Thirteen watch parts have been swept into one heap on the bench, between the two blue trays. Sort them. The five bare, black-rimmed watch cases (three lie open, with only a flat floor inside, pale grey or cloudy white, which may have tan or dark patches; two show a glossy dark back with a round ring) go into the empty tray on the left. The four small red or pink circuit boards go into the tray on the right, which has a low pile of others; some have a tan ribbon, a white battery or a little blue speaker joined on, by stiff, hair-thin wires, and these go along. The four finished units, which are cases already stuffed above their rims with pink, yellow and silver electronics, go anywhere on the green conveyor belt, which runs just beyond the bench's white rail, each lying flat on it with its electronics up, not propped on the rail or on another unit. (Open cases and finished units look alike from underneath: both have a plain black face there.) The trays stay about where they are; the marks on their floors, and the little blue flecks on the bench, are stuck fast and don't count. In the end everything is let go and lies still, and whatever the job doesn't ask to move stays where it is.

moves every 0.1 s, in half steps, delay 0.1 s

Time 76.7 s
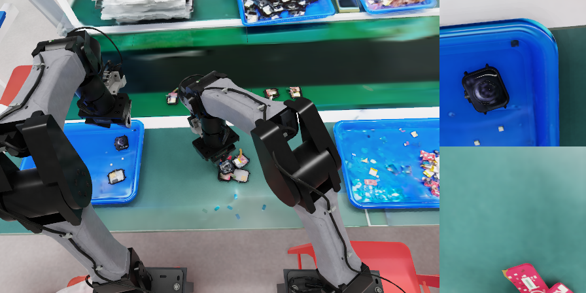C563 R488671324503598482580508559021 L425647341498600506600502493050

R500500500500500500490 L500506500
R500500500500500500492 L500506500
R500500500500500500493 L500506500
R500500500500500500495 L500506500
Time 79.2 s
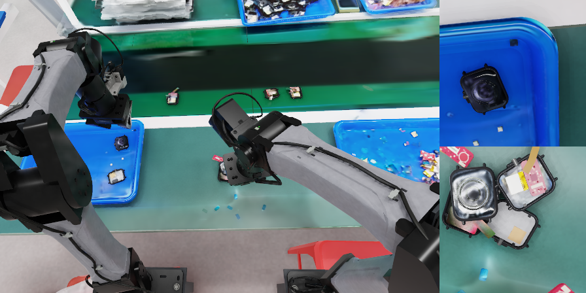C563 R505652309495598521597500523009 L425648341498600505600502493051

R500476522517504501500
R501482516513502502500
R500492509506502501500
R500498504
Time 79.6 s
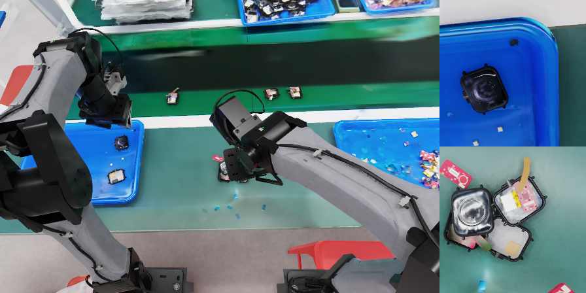C563 R506649311494596528598500521009 L425648341498600505600502493051

hold
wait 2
R524504505496504498500
R548506512495510497500
R593510522490520498500
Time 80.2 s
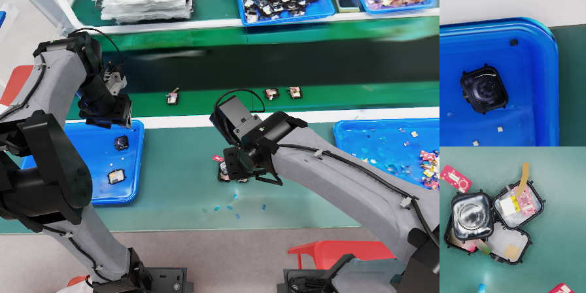C563 R506649312495596529598499520009 L425648341498600505600502493051

R629514531487526496500
R649516531482528496500 L522502495497512501507
R650520525478526496500 L545504490496522503507
R651524519475524497500 L588506478490544506500
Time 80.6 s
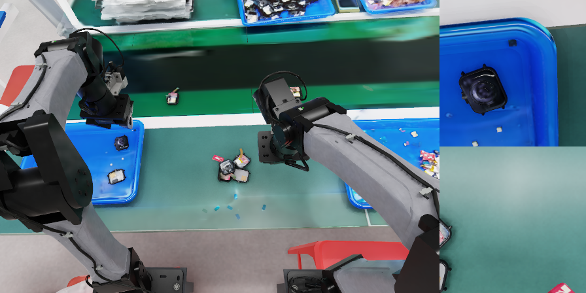C563 R528650321504596528600497499009 L426649341498600505600502491055

R648528520473522496500 L617502469489560508500
R644530522472522498500 L637496463487574509500
R643524530474522499500 L642490457485578508500
R643520530479524499500 L640486452483580507500
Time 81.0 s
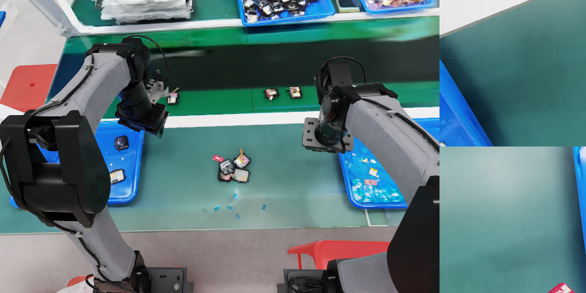C563 R556653326512597519597492478009 L448652338495600499592504461057

R643522530479524497500 L637490446479580508500
R628536524479522497500 L636494447474580508500
R616550518478522494500 L636498452472580507500
R577568506481512498500 L622500454473574505500
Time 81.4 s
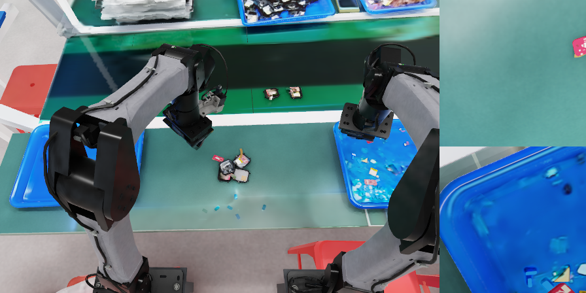C563 R579656333518598512591488461009 L475653331490599494567502426057

R548578501485504499500 L606500455474566503500
R524568500491498500500 L574496462477552502500
R513562500496496500500 L552492470479540501500
R507548495493496501500 L521488475482524500500
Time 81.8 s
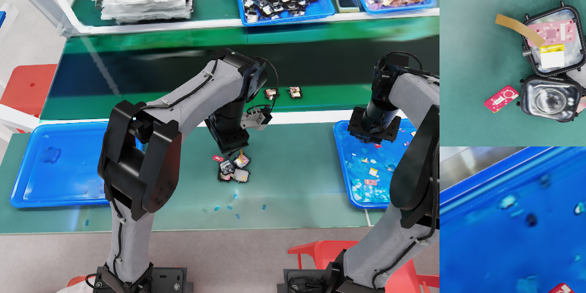C563 R586664334519598506589485457009 L494657326485598490539496408057

R507536495493496501500 L503484479487514500500
R509528495492498503500 L496482480487508500500
R506526492492498503500 L495482482489504499500
R505526489490498502500 L496484485489504499500
